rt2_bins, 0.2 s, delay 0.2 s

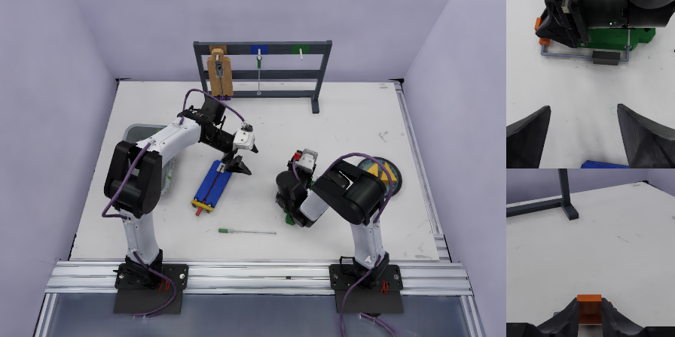R 352 -154 46, 91 -40 -11, -40 -92 0, 24. L 321 19 112, -21 -87 -45, -96 26 -6, 72. Camera -148 8 966, 46 1 -89, 0 -100 -1

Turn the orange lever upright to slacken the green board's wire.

0 128 128 128 128 128 128 255 125 127 127 129 129 121 42
